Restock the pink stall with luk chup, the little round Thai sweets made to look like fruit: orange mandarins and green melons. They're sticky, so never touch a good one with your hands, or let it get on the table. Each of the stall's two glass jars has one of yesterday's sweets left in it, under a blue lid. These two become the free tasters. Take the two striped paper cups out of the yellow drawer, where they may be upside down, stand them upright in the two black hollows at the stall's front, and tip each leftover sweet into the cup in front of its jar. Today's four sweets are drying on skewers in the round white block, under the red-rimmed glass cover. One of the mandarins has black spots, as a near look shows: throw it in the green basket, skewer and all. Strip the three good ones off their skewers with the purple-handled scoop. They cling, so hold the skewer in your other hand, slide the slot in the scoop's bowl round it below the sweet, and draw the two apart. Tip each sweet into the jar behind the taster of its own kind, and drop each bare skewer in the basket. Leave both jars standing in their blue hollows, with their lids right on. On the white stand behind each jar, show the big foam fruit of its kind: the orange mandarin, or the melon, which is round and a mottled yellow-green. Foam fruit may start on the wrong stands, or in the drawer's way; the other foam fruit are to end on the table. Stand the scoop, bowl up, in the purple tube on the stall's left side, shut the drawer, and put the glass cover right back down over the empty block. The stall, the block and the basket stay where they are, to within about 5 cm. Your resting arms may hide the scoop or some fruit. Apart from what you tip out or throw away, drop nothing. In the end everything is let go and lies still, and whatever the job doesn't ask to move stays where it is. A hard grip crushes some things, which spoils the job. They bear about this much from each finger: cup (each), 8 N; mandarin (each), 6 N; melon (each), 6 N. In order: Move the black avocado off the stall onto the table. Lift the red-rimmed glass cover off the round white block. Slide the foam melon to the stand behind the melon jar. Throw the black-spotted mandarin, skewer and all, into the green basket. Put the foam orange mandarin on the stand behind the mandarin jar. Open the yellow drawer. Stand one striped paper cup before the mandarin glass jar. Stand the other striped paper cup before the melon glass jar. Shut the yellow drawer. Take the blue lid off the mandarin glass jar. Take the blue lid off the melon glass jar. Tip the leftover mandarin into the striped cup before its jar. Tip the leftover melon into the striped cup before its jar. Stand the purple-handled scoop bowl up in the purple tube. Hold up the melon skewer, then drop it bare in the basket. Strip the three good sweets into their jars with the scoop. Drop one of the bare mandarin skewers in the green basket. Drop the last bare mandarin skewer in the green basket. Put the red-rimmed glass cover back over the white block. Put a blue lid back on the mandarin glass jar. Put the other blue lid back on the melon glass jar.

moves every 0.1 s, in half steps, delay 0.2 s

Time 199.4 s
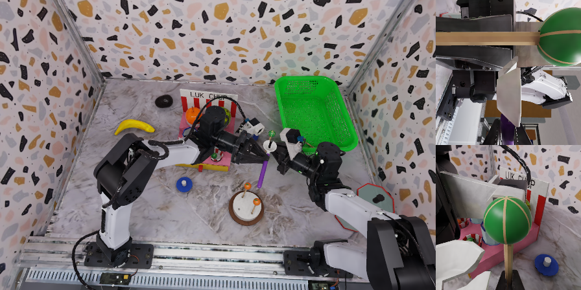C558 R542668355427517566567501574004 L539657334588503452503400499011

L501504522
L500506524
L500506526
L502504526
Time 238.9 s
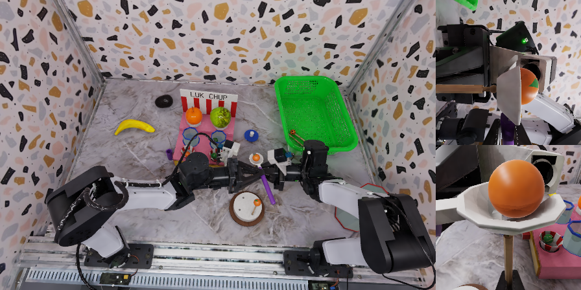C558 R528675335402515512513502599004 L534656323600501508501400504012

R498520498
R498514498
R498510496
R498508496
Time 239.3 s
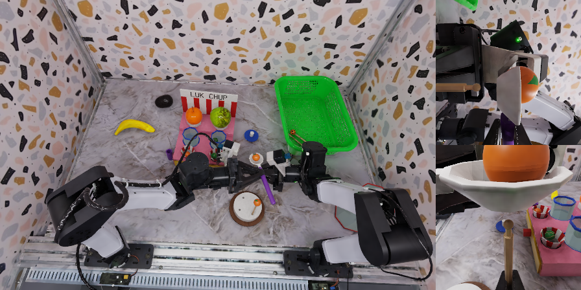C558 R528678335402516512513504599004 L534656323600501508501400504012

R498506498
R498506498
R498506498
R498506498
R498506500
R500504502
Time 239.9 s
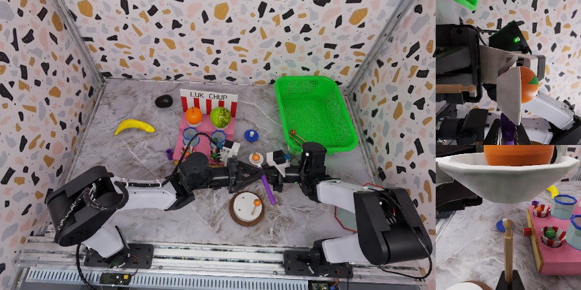C558 R528678334402516512513504599004 L534656323600501508501400504012

R500502504
hold
hold
hold
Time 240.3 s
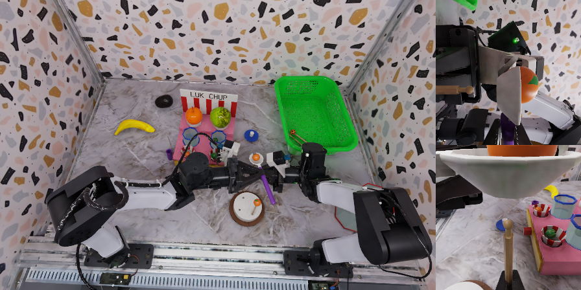C558 R528678334402516512513503599004 L534656323600501508500400504012

hold
hold
hold
R514506505 L487496491
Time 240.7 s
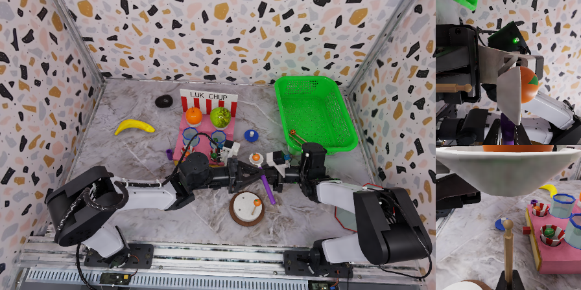C558 R528679335402516513514503599004 L534656323600501508500400504012

R529512510498498498500 L475494480498502500500
R548496523504502498500 L451490489498506500500
R560472534512506497500 L434484504496510500500
R543470517512502499500 L449490511496508500500
R541464513512502499500 L447506520492508505500
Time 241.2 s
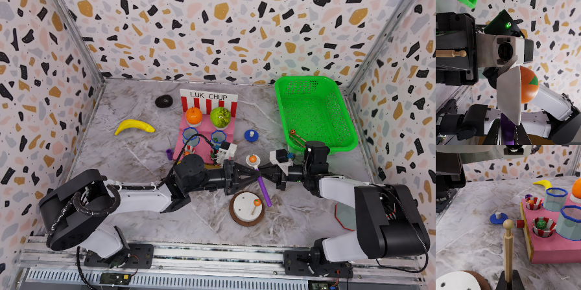C558 R532681337403518515516503599004 L531655322600500507500400504012

R545458515514504499500 L447522520490510507500
R550450523518506499500 L443524524490508507500
R554446528518506497500 L440524528492508505500
R554448528514504495500 L441524524494510500500
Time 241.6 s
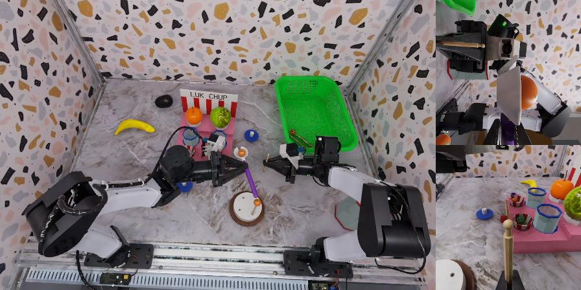C558 R541677344405521523522494597004 L521653328600499508499400504012

R552454529510504495500 L443522522494508500500
R552472533499504492500 L445524524494508500500
R554486532493506490500 L449532523494508502500
R559490542491508485500 L448540528492508503500
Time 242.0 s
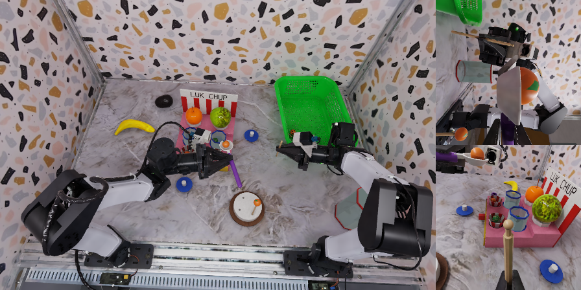C558 R551669352407522530526482595004 L512656335600499508499400506012

R563492544489508483500 L446542528490508503500
R563496544485508481500 L444540528490508503500
R561500542483508481500 L446536526492508503500
R564512534477506482500 L446538526492508503500
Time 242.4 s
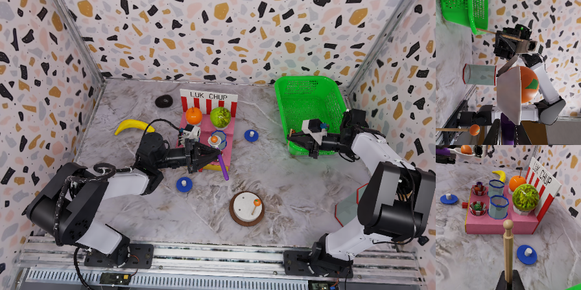C558 R559667361410529534529479593004 L504660342600500509499400508012

R568522530473504482500 L446542528492508503500
R568528524471504484500 L450540527494506502500
R565540512467502486500 L452542529496506500500
R560548502465500490500 L454542531498506500500
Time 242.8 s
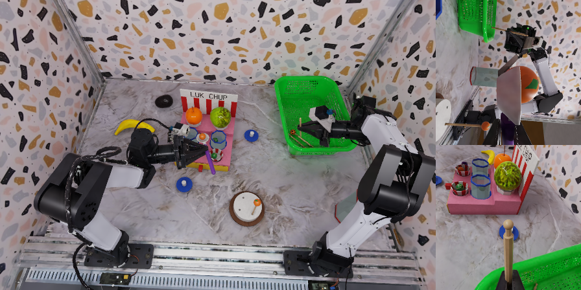C558 R572668372417542536530481593004 L494666349599502510500401513012

R556550498465498492500 L456540533
R552552499470500496500 L456544535498502500500
R548548501474502498500 L460546535498500502500
R532530496480502501500 L472536524
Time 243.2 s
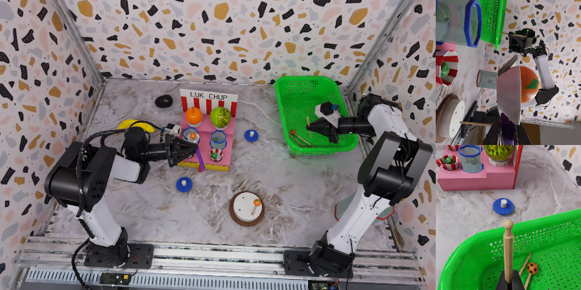C558 R581675377420552532530488595004 L487673355599503511501401517012

R515512491484502503500 L485526511494502502500
R503498486488500505500 L494522500488504501500
R499492486490500505500 L496524498470504504500
R499492488492502507500 L496524498456504507500
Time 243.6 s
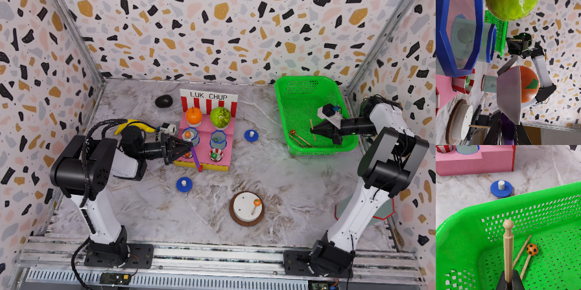C558 R588682378422556528530495595004 L482678360599503513501401517012

R497494488492502507500 L496514498448504507500
R499494490492502507500 L496502496446504508500
R498496494494502504500 L496494496448502507500
R498496498 L496494494448502507500
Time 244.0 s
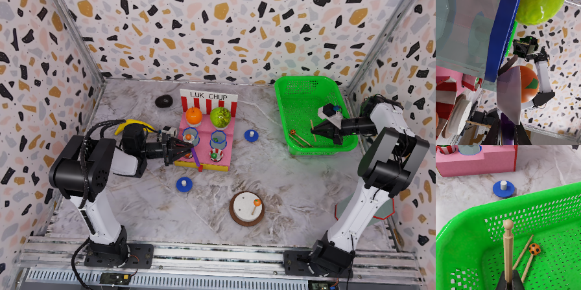C558 R587682377422557526530497595004 L483681360599508512504406533012

L496494494450502505500
L496490496452502505500
L496490496460502505500
L496488496464500504500
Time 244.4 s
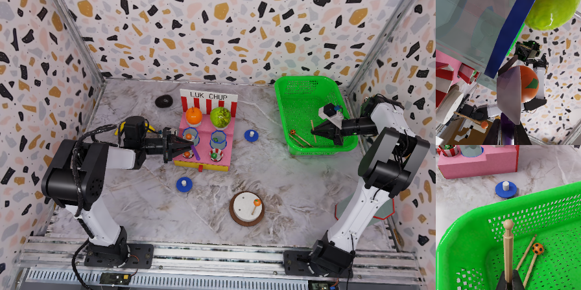C558 R587681376421556526530499595004 L483679361599513509507413550012

L496490496470500504500
L496490496472500504500
L496490498474500504500
L496490498474500504500
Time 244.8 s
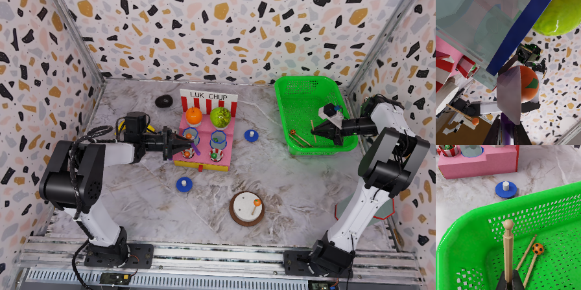C558 R587681376421556526531499595004 L483677362599515507508420560012

L496490498474500504500
L496490498474500504500
L496490496474500502500
L496492496474500502500
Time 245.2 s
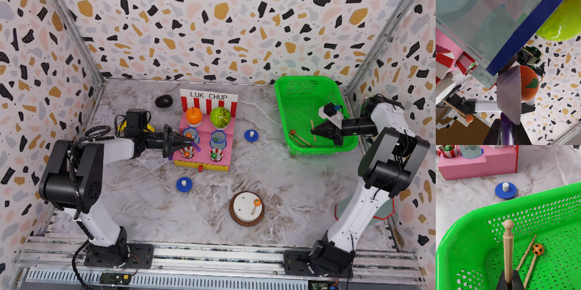C558 R587681377421556526531500595004 L483676363598518506510427567012

L496492496474500502500
L496490498472500504500
L496492498472500504500
L496494496470500504500
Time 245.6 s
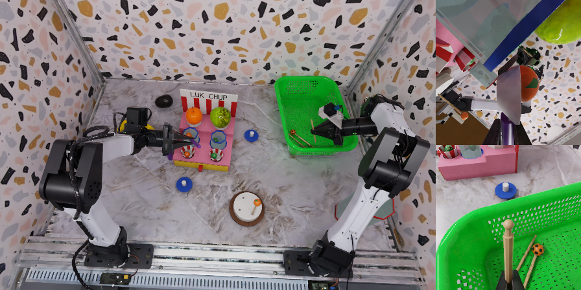C558 R587681377421556526531500595004 L483675364598519504510432572012

L498498496474500502500
L498496500476500502500
L498500500480500501500
L498502498482502501500
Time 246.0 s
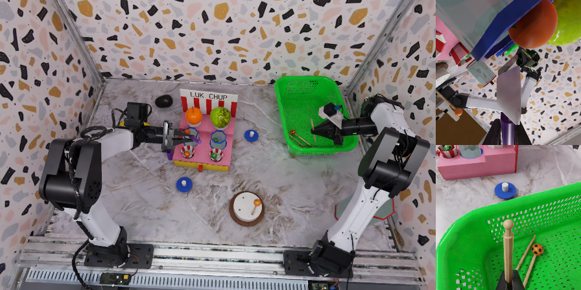C558 R587681377421556526531499595004 L483673365598521503511437576012

L498510494482502501500
L497512492482502501500
L497510492484500499500
L498508494486500499500
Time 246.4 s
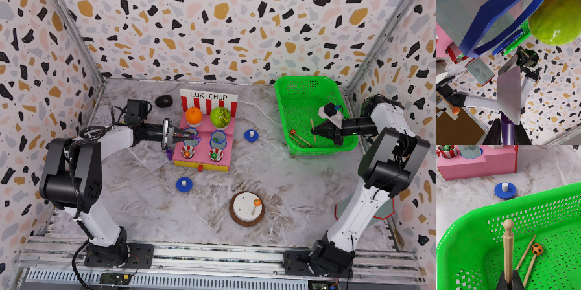C558 R587681377421556526531499595004 L483672366598522503511438578012

L498506494488500499500
L498506494490500499500
L498502496492500499500
hold
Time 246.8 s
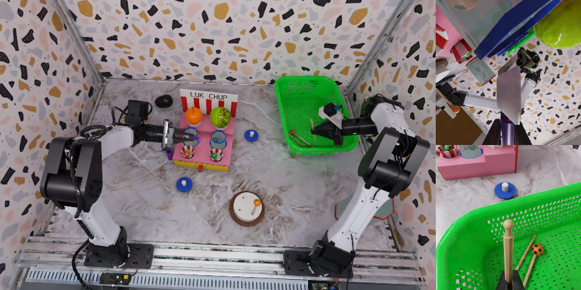C558 R587681377421556526531499595004 L483673365598522502512441580012

hold
hold
hold
hold
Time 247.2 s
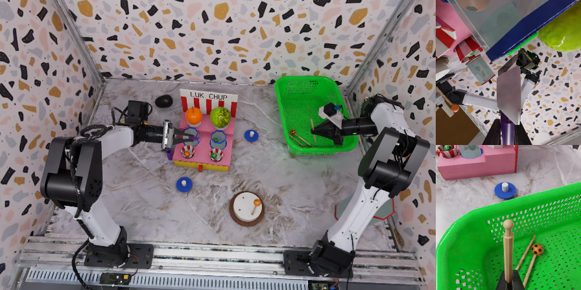C558 R587681377421556526531499595004 L483673365597522502511444582012

hold
hold
hold
hold
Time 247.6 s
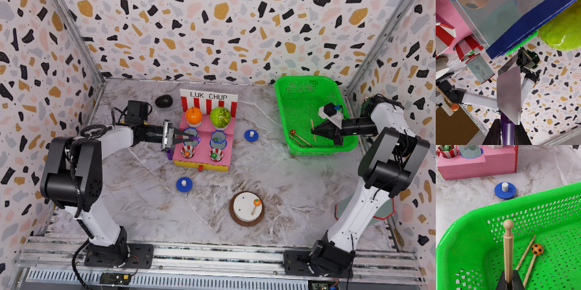C558 R587681377421556526531499595004 L483673365598522501511444582012

R500500500500500500522
R500500500500500500522
R502500500500500500514
hold
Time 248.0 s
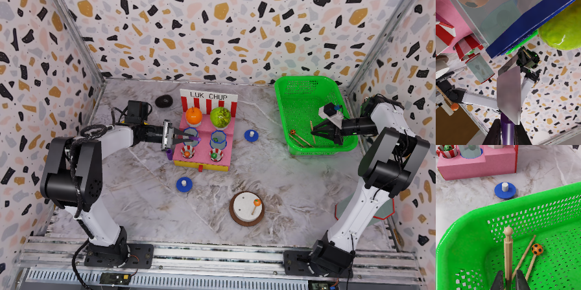C558 R587681377421556526531499595018 L483673365598521501511444582012

hold
hold
hold
hold
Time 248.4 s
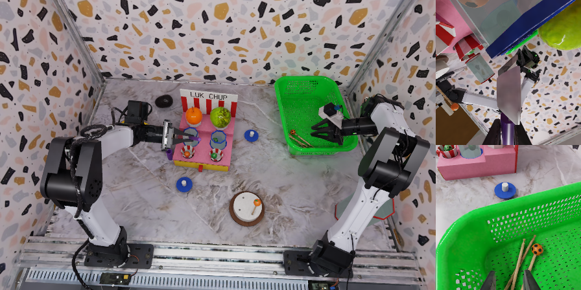C558 R587681377421556526531499595025 L483673365598521501511444582012

hold
hold
R473492486502496506500
R448482471507492510500
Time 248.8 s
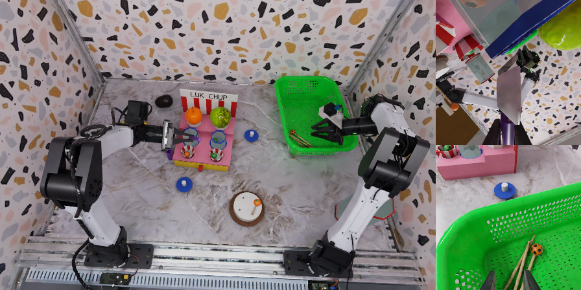C558 R587681377421556526531499595025 L483673365598521501511444582012

R452482471507494510500
R442466466513492507500
R435454464518492507500
R431454456516490507500
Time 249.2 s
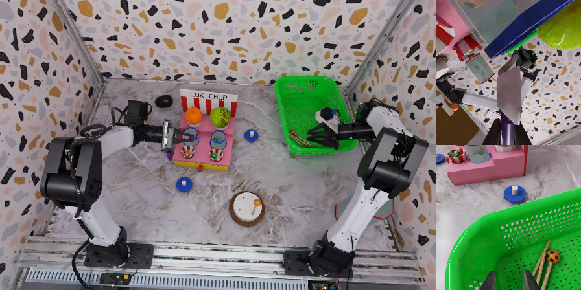C558 R584683373418553523530504595025 L483673365598521501511444582012

R429464453517490509500
R430474448515490509500
R434484444513492509500
R436488442515492509500
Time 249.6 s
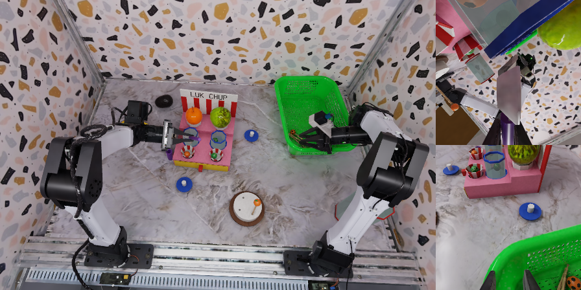C558 R574679367415548522526502597025 L483673365598521501511443582012

R440490440515492509500
R442494442513492509500
R444496440513492509500
R446498435513492509500
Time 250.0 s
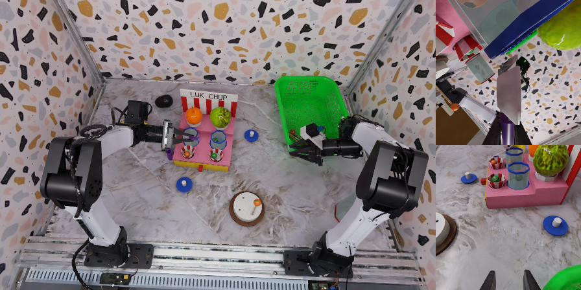C558 R563680355411542518521502598025 L483673365598521501511443582012

R447498433511492509500
R451500431511494509500
R451504429511494511500
R455506431511494509500
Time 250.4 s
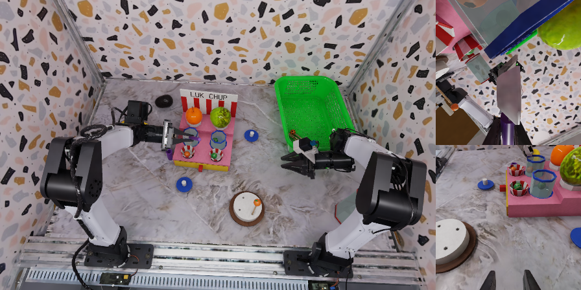C558 R555681344409538514516501599025 L483673365598521501511443582012

R457510433511494509500
R461516432513494509500
R464518434511494509500
R466522434509494509500
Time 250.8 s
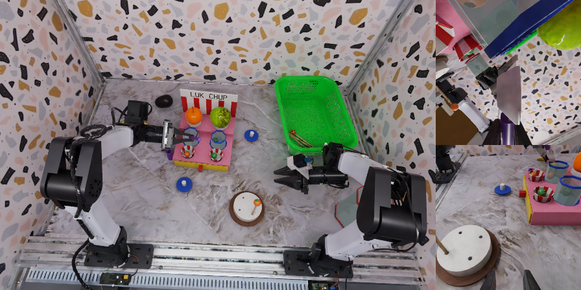C558 R548684332406533512513500599025 L483673365598521501511443582012

R470524440509494509500
R474524444507496508500
R479516457508496505500
R484510465506498504500
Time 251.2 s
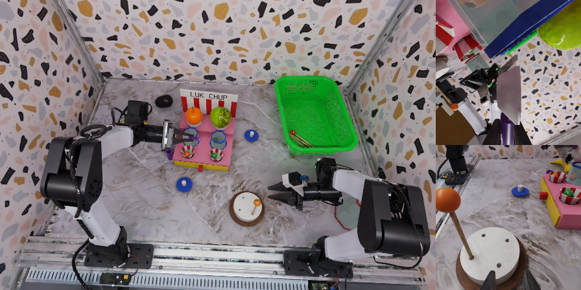C558 R543688322405529509510501600025 L483673365598521501511443582012

R486506471504498504500
R488508473
R488506475500498504500
R490504477
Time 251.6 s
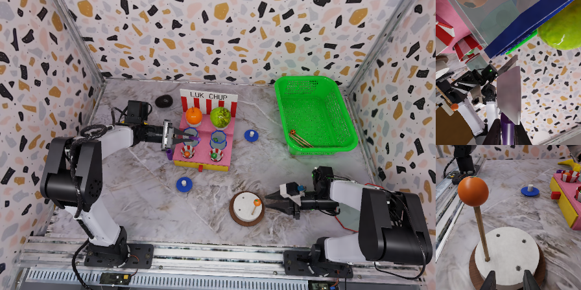C558 R541692315404527508508501600025 L483673365598521501511443582012

R491504479
R490504477502498502500
R490504477500496502500
R493502480
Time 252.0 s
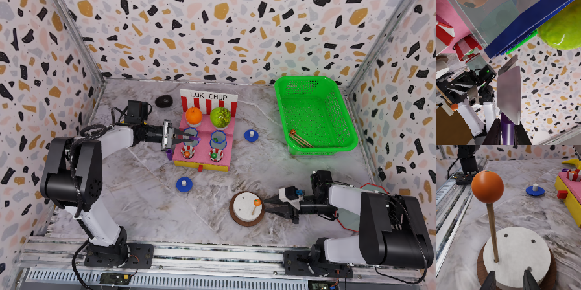C558 R540693312404526507508502600025 L483673365598521501511443582012

R495502486
R495502486
R495502486
R495502486
R495500488
R497500492
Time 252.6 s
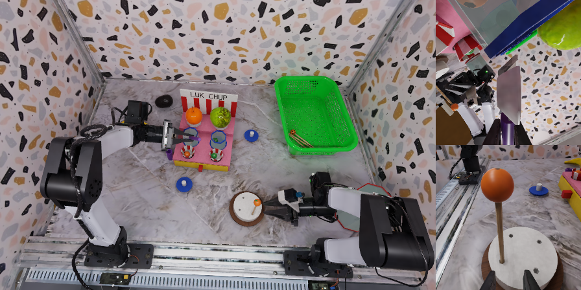C558 R539693310404526506507503600025 L483673365598521501511443582012

hold
hold
hold
hold
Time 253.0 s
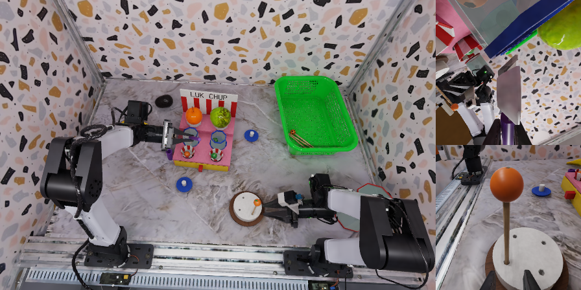C558 R539693309404526505506503600025 L483673365598521501511443582012

hold
hold
R489496511498504502500
R479490521496506504500
R473486522496506504500
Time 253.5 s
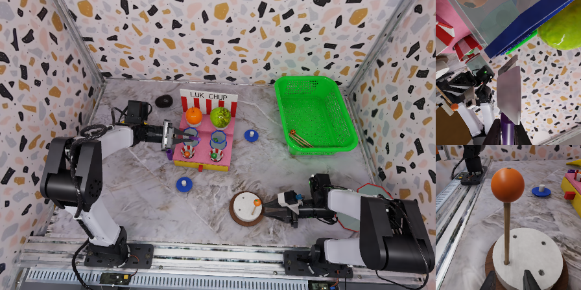C558 R539693309403526505506502600025 L483673365598521501511444582012

R472484526498508504500
R473486522498508504500
R473488522502508502500
R477494520502506500500
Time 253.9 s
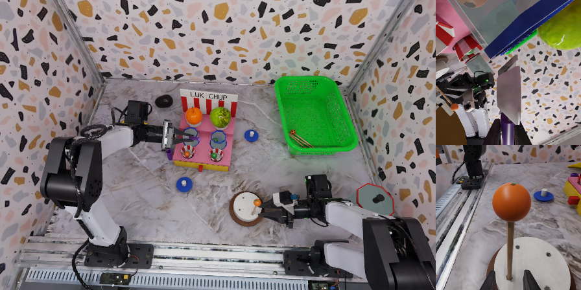C558 R534692308403524505506504600025 L483673365598521501511444582012

R479502513502504496500
R487502515504504496500
R493502518504506496500
R499502522504508496500
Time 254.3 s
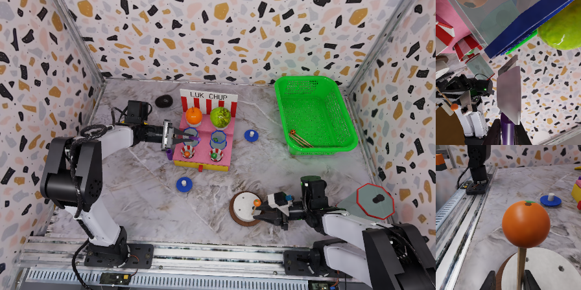C558 R530692306402522502503506600025 L483673365598521501511444582012

R501504518504508496500
R501506516504506496500
R501508516504506496500
R501506514504506496494
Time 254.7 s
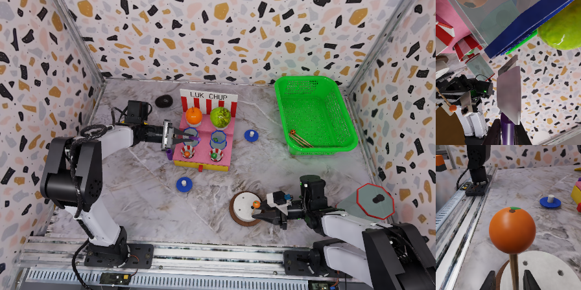C558 R529691307402522502504506600025 L483673365598521501511444582012

R501502510504504496494
R500500506502502498488
R500498502502500500489
R500498500502500500491
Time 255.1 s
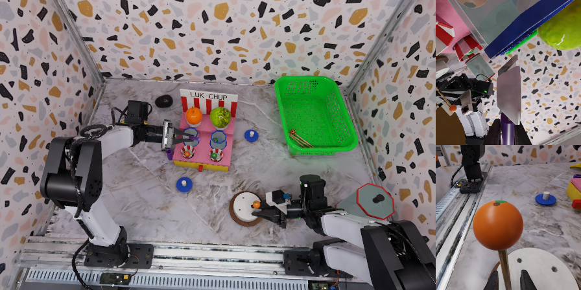C558 R530693309403524505506505600020 L483673365598521501511444582012

R500498500500500500494
R500498500500500500495
hold
hold
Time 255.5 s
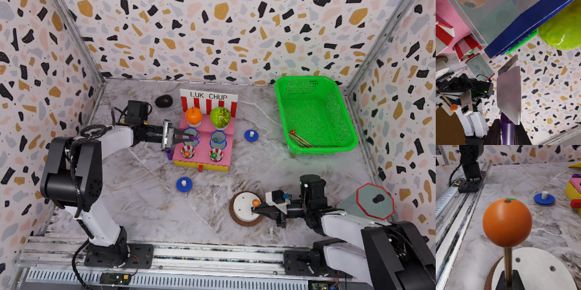C558 R530693309403524506507504600004 L483673365598521501511444582012

hold
R500498498498498502504
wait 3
R500494496494500500500
R501490492492500501500
R502482494492500501500
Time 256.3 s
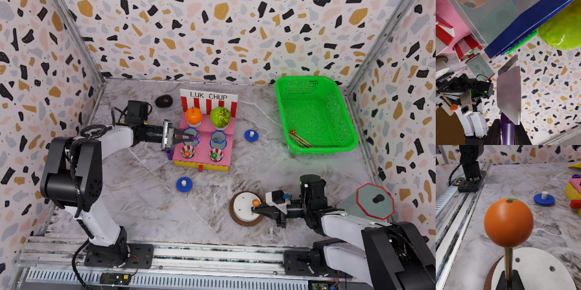C558 R530693309403525506507504600004 L483673365598521501511444582012

R502474496492500501500
R500468498494498500500
R500464498
R500458502502498502500
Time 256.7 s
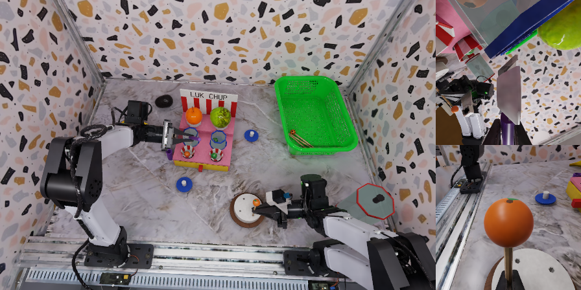C558 R530691308403526505507507600004 L483673365598521501511444582012

R499448508508498503500
R498464506508500503500
R500480504506500502500
R500494500
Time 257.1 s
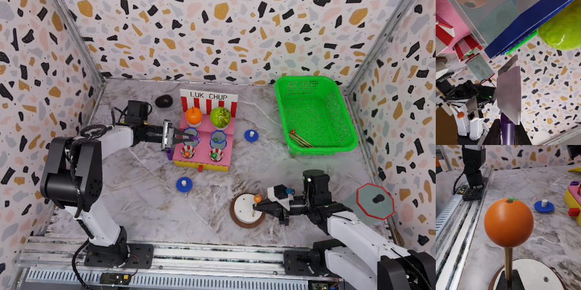C558 R530684309403525505507506600004 L483673365598521501511444582012

hold
R500496502
R500496504
R500496504
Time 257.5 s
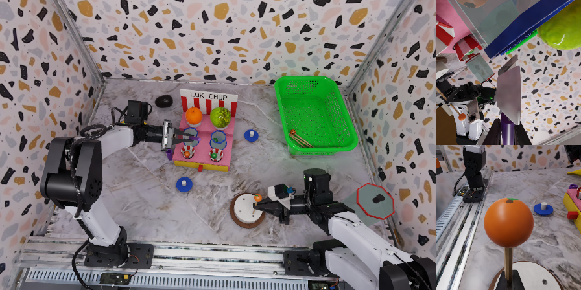C558 R530683309403524505507506600004 L483673365598521501511444582012

R500496502
R500496502
R500496502
hold
hold
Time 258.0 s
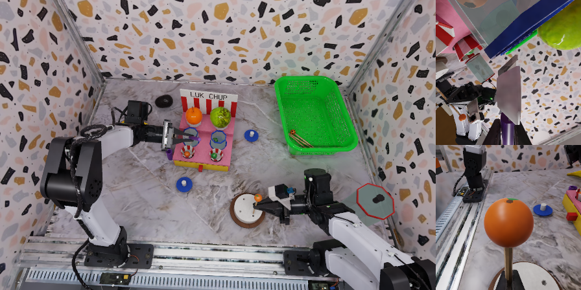C558 R530683309403524505507505600004 L483673365598521501511444582012

hold
R501494514 L503490492504502502500
R504490528506500500500 L507478484506504502500
R507480552504504502500 L512476465522504503500
R510474563504504502500 L515472447540504503500
R513470571502506502500 L522468432552504501500
